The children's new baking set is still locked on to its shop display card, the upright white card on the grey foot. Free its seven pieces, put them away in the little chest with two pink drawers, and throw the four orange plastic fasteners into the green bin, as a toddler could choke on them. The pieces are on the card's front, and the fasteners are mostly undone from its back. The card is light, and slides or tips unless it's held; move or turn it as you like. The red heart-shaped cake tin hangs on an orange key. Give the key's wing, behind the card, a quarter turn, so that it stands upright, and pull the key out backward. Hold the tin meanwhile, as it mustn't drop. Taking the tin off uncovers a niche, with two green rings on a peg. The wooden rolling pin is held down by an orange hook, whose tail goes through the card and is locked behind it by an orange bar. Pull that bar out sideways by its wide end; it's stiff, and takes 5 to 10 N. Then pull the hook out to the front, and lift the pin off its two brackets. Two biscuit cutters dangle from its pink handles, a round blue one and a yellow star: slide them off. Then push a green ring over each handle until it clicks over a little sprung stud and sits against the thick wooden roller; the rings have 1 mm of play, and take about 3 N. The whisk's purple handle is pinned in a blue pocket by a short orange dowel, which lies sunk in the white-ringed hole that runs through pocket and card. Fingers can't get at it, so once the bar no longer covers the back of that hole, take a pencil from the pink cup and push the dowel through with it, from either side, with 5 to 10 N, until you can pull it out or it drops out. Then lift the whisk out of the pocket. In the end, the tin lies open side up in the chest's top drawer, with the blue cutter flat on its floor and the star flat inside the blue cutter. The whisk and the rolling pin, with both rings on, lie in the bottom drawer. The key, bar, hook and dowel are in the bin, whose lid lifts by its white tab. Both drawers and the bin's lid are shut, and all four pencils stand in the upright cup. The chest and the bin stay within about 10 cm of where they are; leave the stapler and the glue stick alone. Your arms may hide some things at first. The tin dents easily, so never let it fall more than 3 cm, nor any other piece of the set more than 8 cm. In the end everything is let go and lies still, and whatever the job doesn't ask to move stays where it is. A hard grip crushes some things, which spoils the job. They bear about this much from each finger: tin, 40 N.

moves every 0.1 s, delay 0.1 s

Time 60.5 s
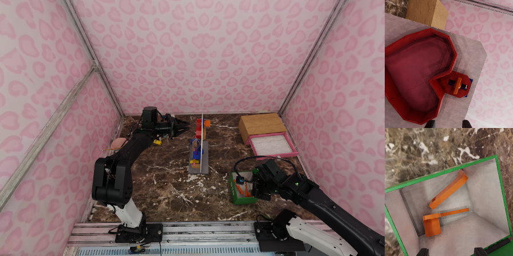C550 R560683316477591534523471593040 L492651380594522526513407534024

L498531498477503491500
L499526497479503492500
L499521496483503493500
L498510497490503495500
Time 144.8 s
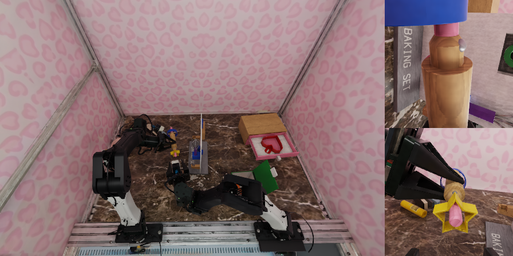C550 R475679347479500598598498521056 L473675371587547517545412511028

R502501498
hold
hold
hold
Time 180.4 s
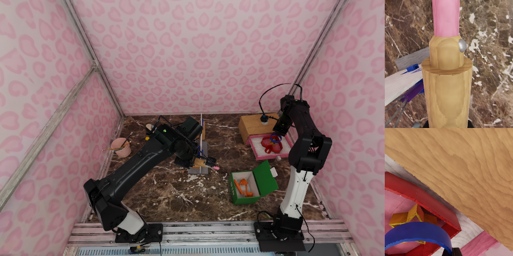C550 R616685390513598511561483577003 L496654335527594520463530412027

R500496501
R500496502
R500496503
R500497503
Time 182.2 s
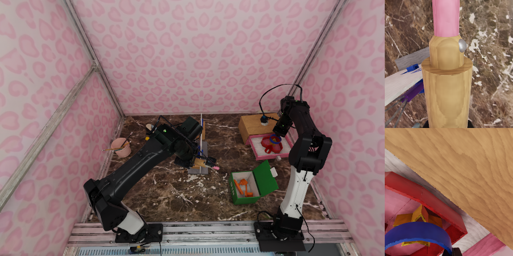C550 R616686389511599510562485577003 L496654335527594520463530412027

R498503500
hold
hold
hold
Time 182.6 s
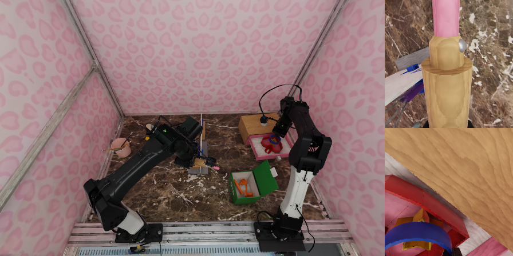C550 R615687389510599510562485577003 L496654335527594520463530412027

hold
R500503499501499501498
R500506500501498502498
R500506500501498502498
R501502503503497501498
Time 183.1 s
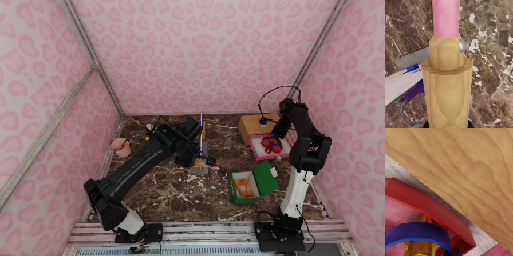C550 R615690389509599509562487578003 L496654334527594520463530412027

R500503502503496502498
R500503502503496502498
R501497503504497501498
R501496502503498500498
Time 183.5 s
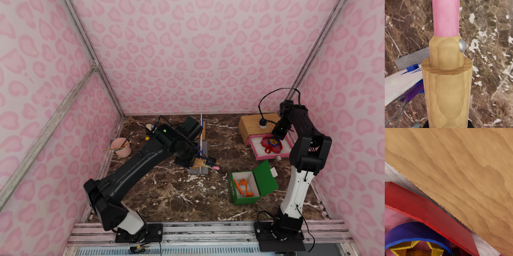C550 R615692389507599510560488579003 L496654334527594520463530412027

R501496501
R501497500
R501496500
R501497499
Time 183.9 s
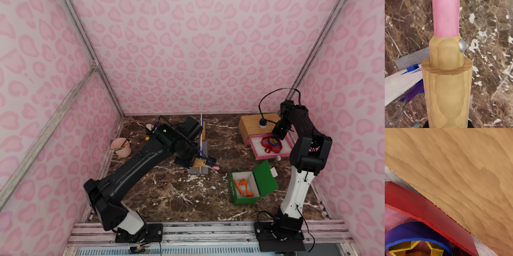C550 R615692389506599512560487579003 L496654334527594520463530412027

R501497499
R501497499
R500497499
R500497499
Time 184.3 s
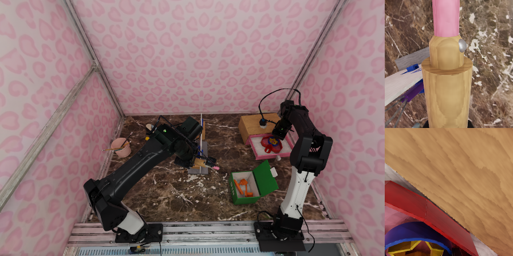C550 R615692389506599513559486579003 L496654334527594520463530412027

R500497499
R500497500
R500497500
R500497500
R500497501
R500497501
R500497501
R500497501
R500497501
R500497501
R500497501
R500498501
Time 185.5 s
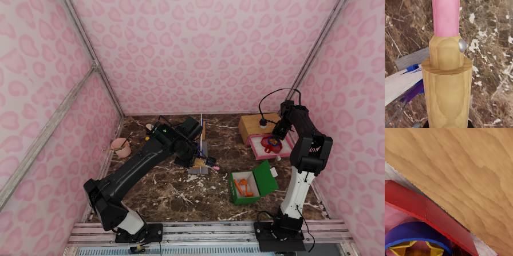C550 R615692389506599513559486579003 L496654334527594520463530412027

R500497501
R501498501
R501498501
hold
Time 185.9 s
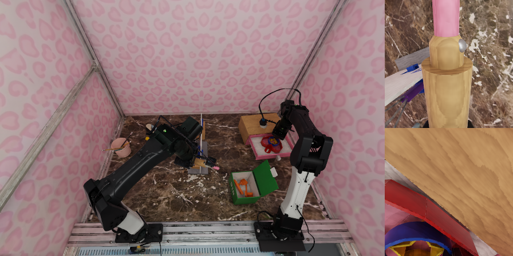C550 R615691389507599513559486579003 L496654334527594520463530412027

hold
hold
hold
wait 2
R500501499500500500514
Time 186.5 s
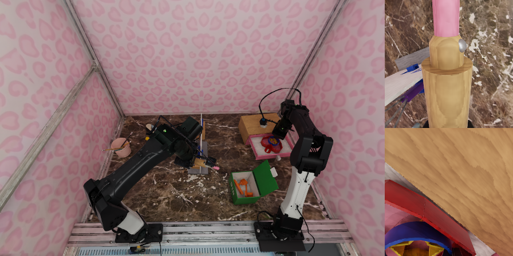C550 R615691390507599513559485579003 L496654334527594520463530412027

R500501499500500500508
R500501499500500500505
hold
hold
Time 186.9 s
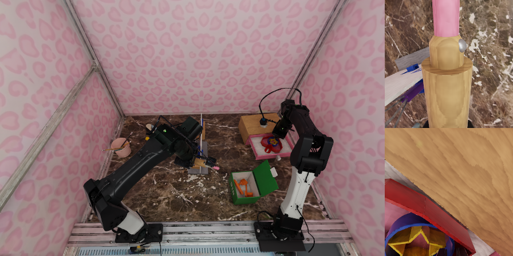C550 R615691390507599514559485579011 L496654334527594520463530412027

R500502499
R500502499
R499488499
R499475499
R498465497500501501500
R496464495501502502500
R491477483504507506500
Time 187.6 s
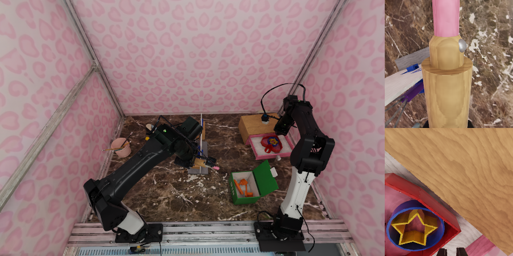C550 R616683391507598517559482579011 L496654334527594520463530412027

R486484477508511510500
R484484477514513513500
R485479488520514513500
R486478499524513514529
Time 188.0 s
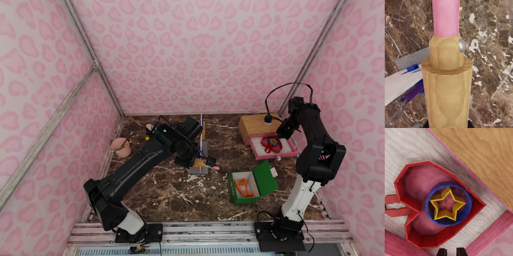C550 R612677380502598521567484573011 L496654334527594520463530412027

R487479503524512514529
R488480504525510515516
R489480504525510515500
R490480503526509515500
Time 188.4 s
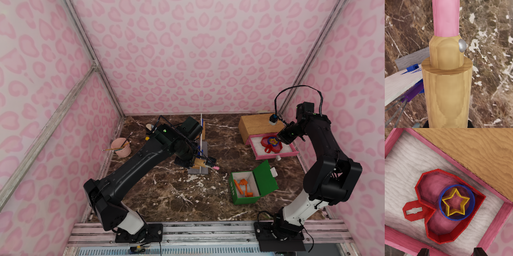C550 R609671375494591541577478560039 L496654334527594520463530412027

R491479503526508515500
R493482502526508515500
R495484501526508516500
R497491498526508516500
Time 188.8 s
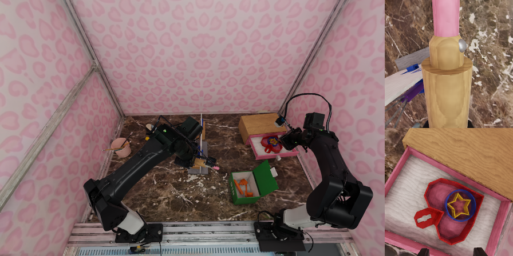C550 R607667369489579560585477547039 L496654334527594520463530412027

R499496496526508516500
R502506494523509516500
R504512494521510515500
R505510499518508513500
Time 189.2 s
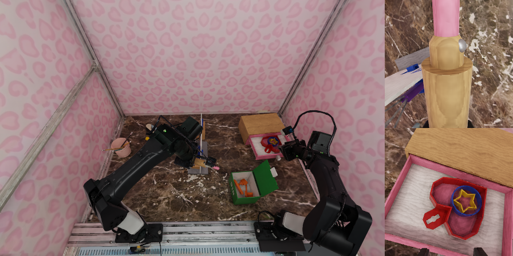C550 R607672362486565575593482532039 L496654334527594520463530412027

R505512498515508511500
R506513498513508510500
R506517495510508509500
R505510498509505507500
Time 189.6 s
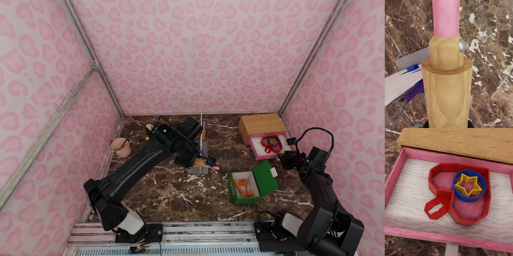C550 R608681356488557581597491521039 L496654334527594520463530412027

R504506500508504505500
R504503501507504504500
R502506499506504504500
R502506499504503504500
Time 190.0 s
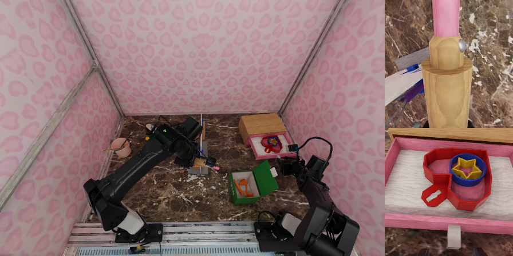C550 R609687353490554584599496515039 L496654334527594520463530412027

R502505500504503504500
R502502502504502503500
R502502502504502503500
R502502501504502502500
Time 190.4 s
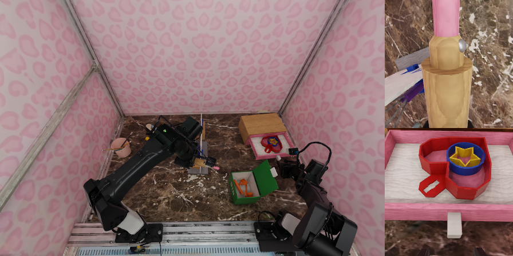C550 R609690351491553584599499511039 L496654334527594520463530412027

R501503501503502502500
R501503501503501502500
R501499503503501502500
R502497504503500501500
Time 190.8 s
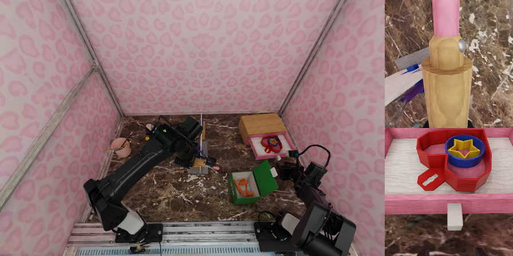C550 R610692350492553584600501509039 L496654334527594520463530412027

R501497505503500501500
R501497505503500501500
R500497505503499501500
R500497505503499501500
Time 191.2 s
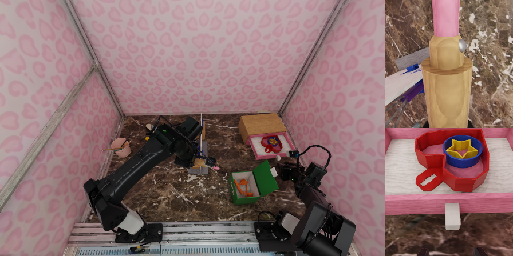C550 R610692350493553585600501508039 L496654334527594520463530412027

R500499504
R500500502
hold
hold
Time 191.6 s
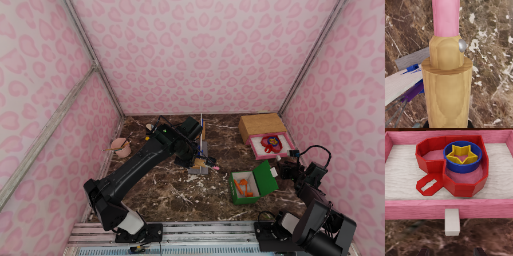C550 R610691351492550586600501509039 L496654334527594520463530412027

hold
hold
hold
R498501515
R497501530
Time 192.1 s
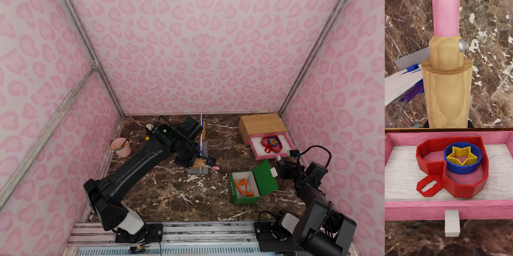C550 R610691351491550586600501509039 L496654334527594520463530412027

R499499529
R504490538503503497500
R507484544505504495500
R506486541504503496500
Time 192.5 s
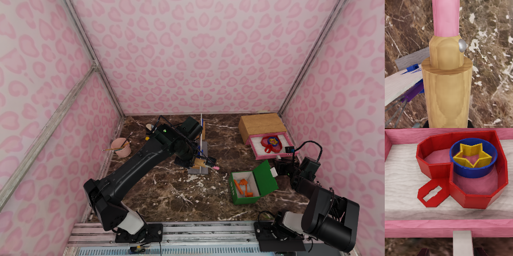C550 R607695359488553584599505511039 L496654334527594520463530412027

R506488543504504496500
R506488545504504496500
R504488544504504496500
R504487546504504496500
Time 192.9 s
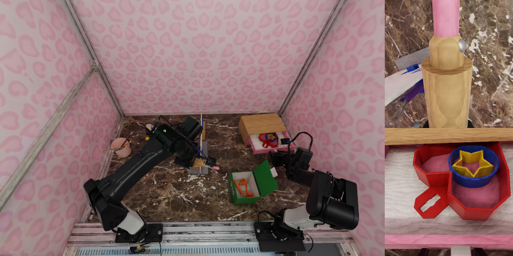C550 R607695370488553584599505511039 L496654334527594520463530412027

R504487544504504497500
R504488544504503497500
R505488532504503497500
R505489527503503497500
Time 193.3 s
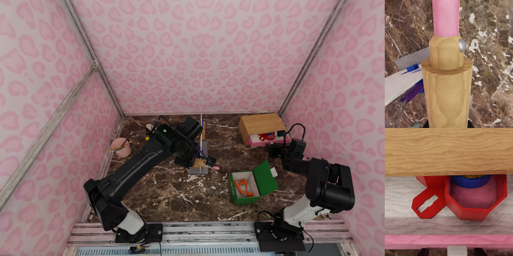C550 R606695382489553584599504511039 L496654334527594520463530412027

R503489524503503497500
R502490526503502497500
R501491523503502497500
R502491521503502497500
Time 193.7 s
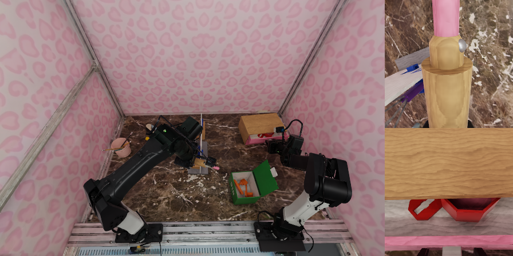C550 R606694387490553584599504510039 L496654334527594520463530412027

R502491519502502497500
R502492518502502497500
R502492518502502497500
R501493517502502498500
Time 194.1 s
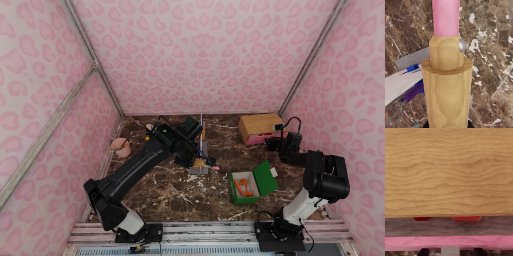C550 R606694391490552585599503510039 L496654334527594520463530412027

R501493514502502498500
R502493511502502498500
R502494509502501497500
R502494509502501497500
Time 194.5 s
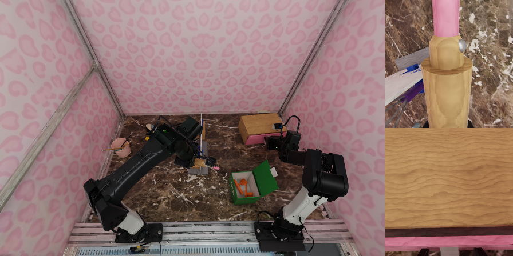C550 R606694393490552585600504509039 L496654334527594520463530412027

R502493509502501497500
R501493509502501497500
R501493507502501498500
R501495505
R501497503
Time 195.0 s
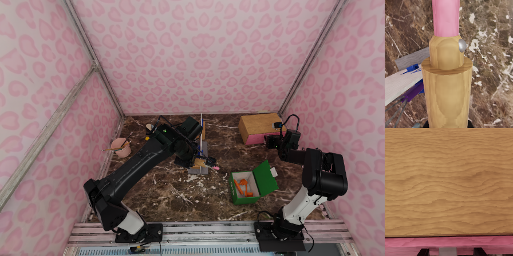C550 R606693394491552585600502509039 L496654334527594520463530412027

R501497503
R501497491
R502497482
R503497475
R502497472
R502499475498499499500
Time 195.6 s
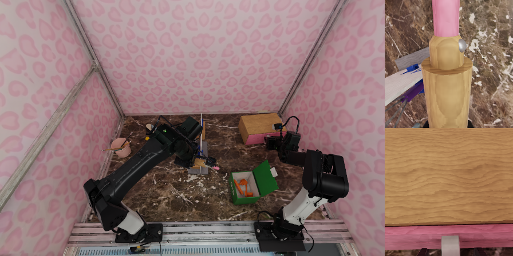C550 R606693391492552585600502508039 L496654334527594520463530412027

R502503479495499499500
R501508480492499500500
R500512480491499501500
R500513481490499500500
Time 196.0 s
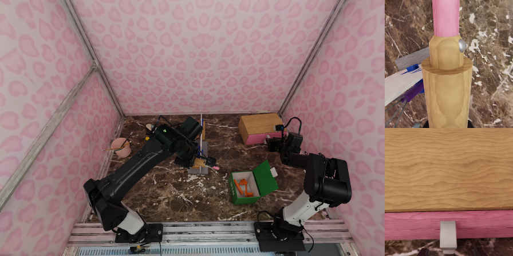C550 R607693388493553585600500508039 L496654334527594520463530412027

R501513484489499500500
R501512486488499500500
R501510488488500499500
R501510488490500500500
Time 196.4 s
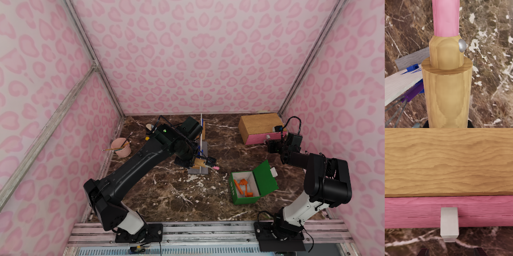C550 R607695387493559580600501508039 L496654334527594520463530412027

R500512486492500500500
R499511486494500501500
R499509488495499501500
R499508488495499501500
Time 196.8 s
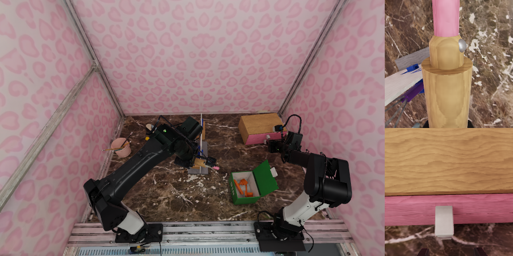C550 R608695386494562578600500507039 L496654334527594520463530412027

R499508488495499501500
R499507490496499501500
R498504493
R498502494
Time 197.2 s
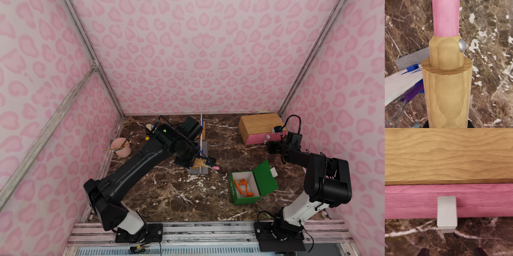C550 R607697385494565576600500508039 L496654334527594520463530412027

R499500496
R499498498
R500498500
hold
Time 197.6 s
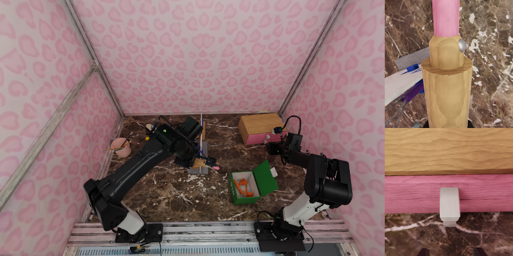C550 R607698383493566575600501509039 L496654334527594520463530412027

hold
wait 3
R500505508
R499511514
R499516521
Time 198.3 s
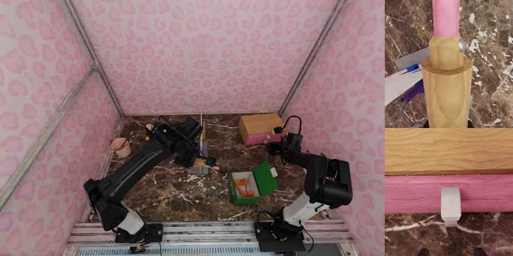C550 R607698383493566575600501509039 L496654334527594520463530412027

R500520525
R499517529
R498514530
R499508524503501499500
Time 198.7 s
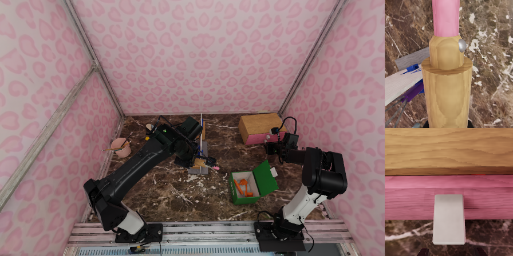C550 R607704388491567574599502510039 L496654334527594520463530412027

R501504517503502500500
R501501511502502500468
R501501510502502500468
R501502509501502500484
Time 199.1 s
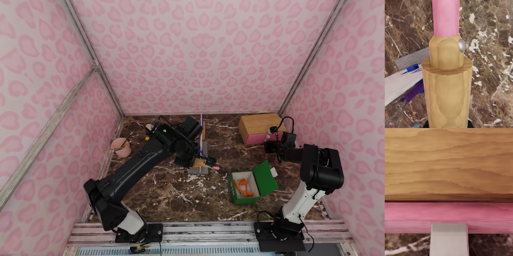C550 R606706391491566575599501511019 L496654334527594520463530412027

R502502509501502500494
R502502509501502500494
R502502509501502500494
R502502509
R502502509
R503502494
R505502479
R505502474
R504502463
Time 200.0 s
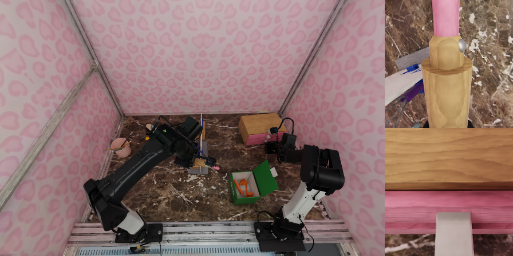C550 R606706388492565576599501510014 L496654334527594520463530412027

R504502460
R503502463
R503501463
R503501465
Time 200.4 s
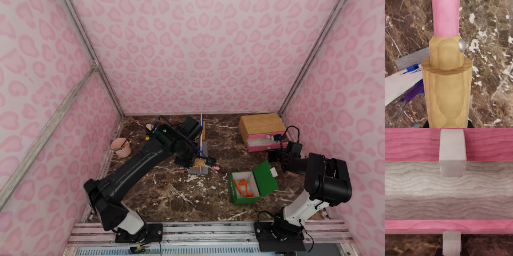C550 R608706377492564576599501510014 L496654334527594520463530412027

R503501465
R502501476
R502500481
R501500482
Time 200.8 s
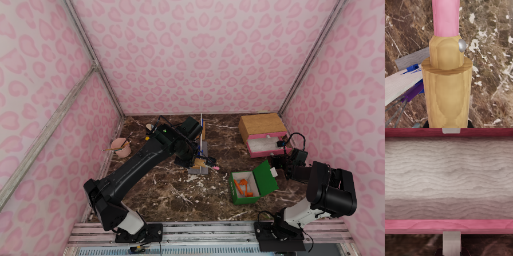C550 R609706367492564576599501510014 L496654334527594520463530412027

R501500481
R501500483
R501500486
R501500487
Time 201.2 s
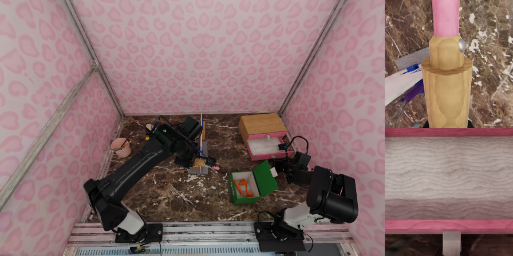C550 R609706363492564576599501510014 L496654334527594520463530412027

R501500487
R501500488
R500500489
R500500492
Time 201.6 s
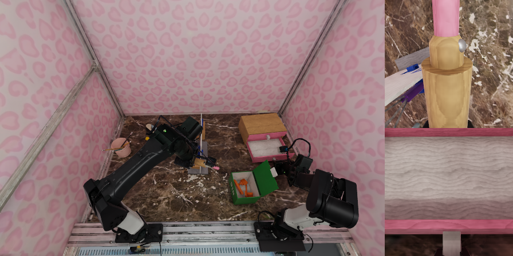C550 R609706360492564576599501510014 L496654334527594520463530412027

R500500494
R500500496
R500500496
R500500497
R500500497
R500500497
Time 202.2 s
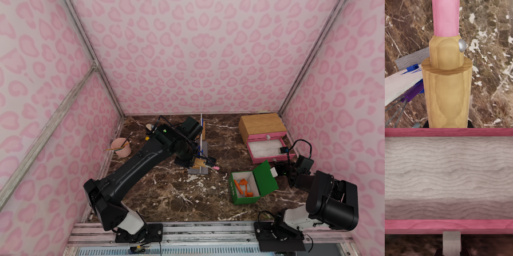C550 R610706358492565576599501510014 L496654334527594520463530412027

R499500498
hold
hold
hold
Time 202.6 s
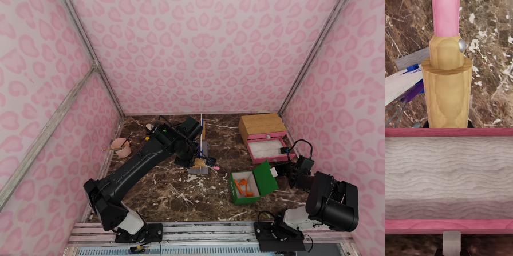C550 R610706358492565576599501510014 L496654334527594520463530412027

R499500500499501501524 L506507492495495498490
R499500500499501501524 L512513485490491495490
R500487492500500500517 L514515482487488494490
R502476484 L515513482486487492490
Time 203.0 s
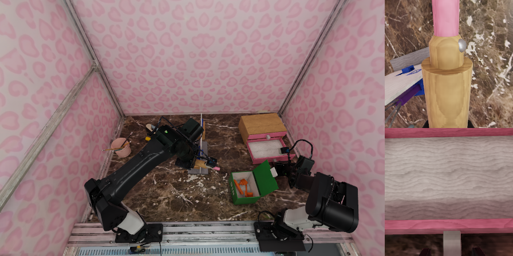C550 R609705357492565576600502509037 L497656333527595517467526409027

R502466478 L514509485487487492490
R499476483 L511507489490490493490
R496478487496496496500 L512507488489489493490
R495477489495496492500 L513509486486487492490
